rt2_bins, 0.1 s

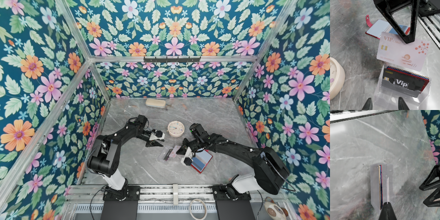R 190 -14 128, -12 77 -62, 42 61 67, 0. L 252 85 126, -16 -84 -52, -98 21 -5, 32. Camera -110 62 911, 62 0 -78, 0 -100 0

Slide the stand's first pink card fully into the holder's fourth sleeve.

0 129 125 127 139 121 128 255 130 126 130 131 127 122 117
